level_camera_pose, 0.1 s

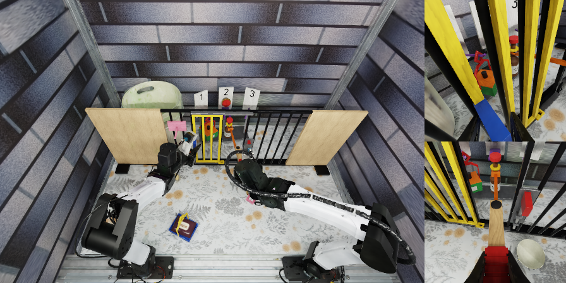R 125 672 448, -12 48 87, 99 0 14, 23. L -65 682 552, 51 20 84, 82 18 -54, 34. Camera 886, 1 77 64, 100 -1 0
R531668362488548587599500514023 L484670388551520584582518446034

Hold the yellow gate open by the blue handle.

R530668364488548587599500514000 L480670387546520586584520450033
